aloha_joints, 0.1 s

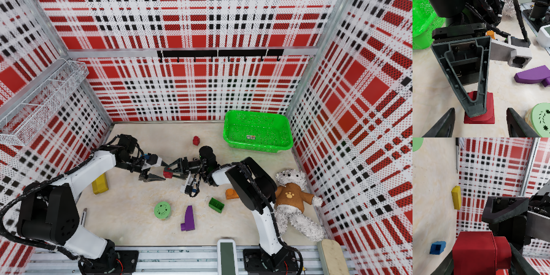R joints 35 123 63 57 -65 -101, 305 98 146, -19 98 -2, -13 -1 99, 51. L joints -7 95 67 -51 60 85, 299 118 158, -2 -87 -50, -99 9 -12, 57. Camera -52 -69 805, 64 0 -77, -1 -100 -1
[-0.130, 1.652, 1.173, -0.882, 1.039, 1.487, 0.61, 0.619, 2.155, 1.094, 0.996, -1.142, -1.758, 0.55]

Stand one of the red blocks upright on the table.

[-0.148, 1.657, 1.155, -0.827, 1.035, 1.447, 0.61, 0.619, 2.155, 1.094, 0.996, -1.142, -1.758, 0.11]
